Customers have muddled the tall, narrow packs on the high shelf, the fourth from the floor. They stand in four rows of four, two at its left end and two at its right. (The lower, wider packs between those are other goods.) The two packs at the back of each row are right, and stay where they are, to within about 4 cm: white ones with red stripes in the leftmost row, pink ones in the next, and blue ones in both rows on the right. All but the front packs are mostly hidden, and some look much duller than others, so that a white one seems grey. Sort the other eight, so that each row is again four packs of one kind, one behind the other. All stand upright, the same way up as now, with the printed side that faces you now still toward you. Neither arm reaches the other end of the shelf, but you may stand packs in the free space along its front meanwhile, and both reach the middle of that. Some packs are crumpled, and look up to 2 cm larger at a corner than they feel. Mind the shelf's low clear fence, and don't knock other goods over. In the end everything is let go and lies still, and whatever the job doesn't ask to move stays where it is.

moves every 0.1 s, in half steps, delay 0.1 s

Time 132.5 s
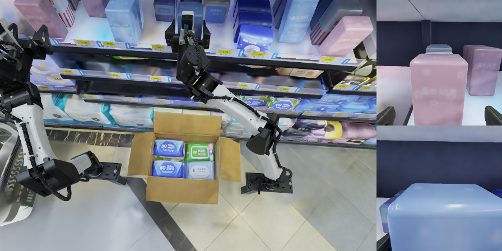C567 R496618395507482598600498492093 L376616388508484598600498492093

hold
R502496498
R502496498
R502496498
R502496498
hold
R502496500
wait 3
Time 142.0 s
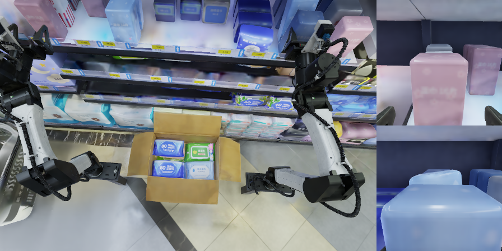C567 R589618388509482598600500491075 L376616388508485598600498492093

R500500498500500500516
R500492496
R499486486
R500482474506502500500
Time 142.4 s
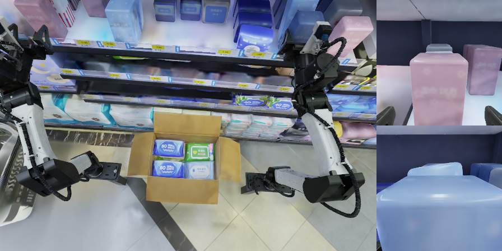C567 R589620389509485598600501491093 L376616388508485598600498492093

R498476454508502499500
R495472438508500499500
R492474424506500500500
R493474418
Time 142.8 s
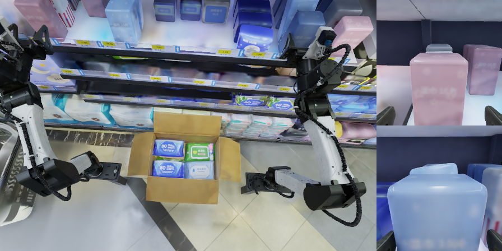C567 R590619382509484598600501491093 L376616388508485598600498492093

R517484434
R544492454
R568502478
R574506492
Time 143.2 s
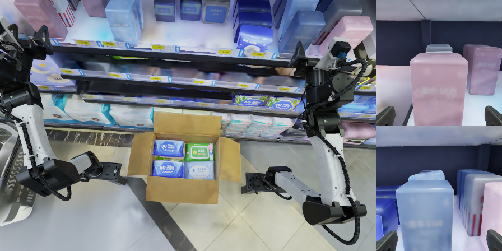C567 R593616371511482598599502489093 L376616388508485598600498492093

R558504497500488498500
R550498498502482496500
R546494498504480496500
R540494501504480496500
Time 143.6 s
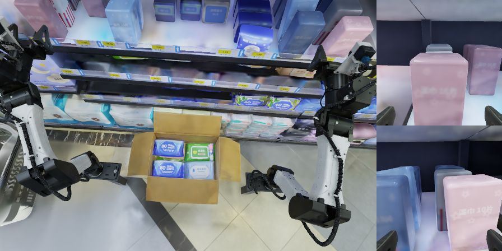C567 R610618368518484597598503483093 L376616388508485598600498492093

R523492508506480496500
R515486509507480493500
R511478507509484493500
R514476505511488491500
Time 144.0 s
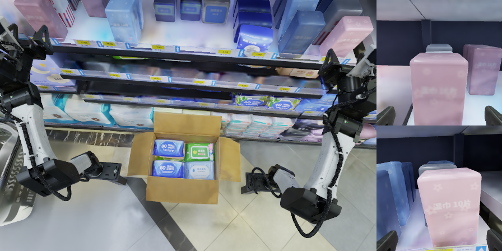C567 R620620367514487598599505486093 L376616388508485598600498492093

R510474505511488491500
R506472503511490491500
R506474505511490491500
R506472505511492491500
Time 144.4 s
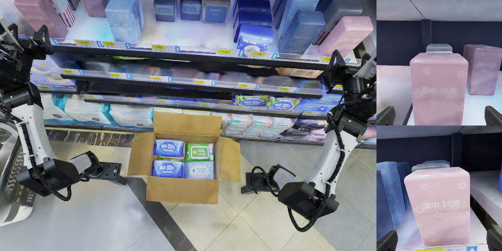C567 R623621367512487598599506488093 L376616388508485598600498492093

R510474505511494489500
R510474503509494489500
R504472504509494489500
R498472504509494489500
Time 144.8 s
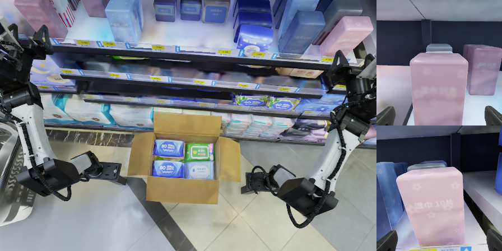C567 R626621366512487598599506489093 L376616388508485598600498492093

R492470505511494489500
R492468505511496489500
R494468504511496489500
R494470504511496489500
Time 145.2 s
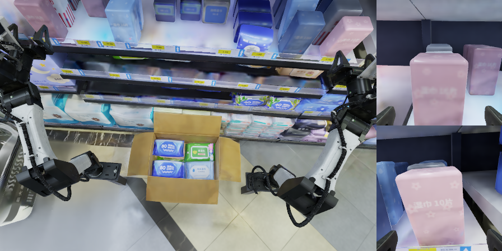C567 R626621366510487599599506490093 L376616388508485598600498492093

R494472504509498491500
R494476500507498491500
R494478498505500494500
R498482498504500496500
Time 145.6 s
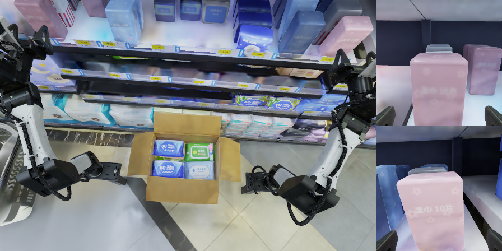C567 R626619367509484598600504491093 L376616388508485598600498492093

R498490500
hold
R500506502
R502506500
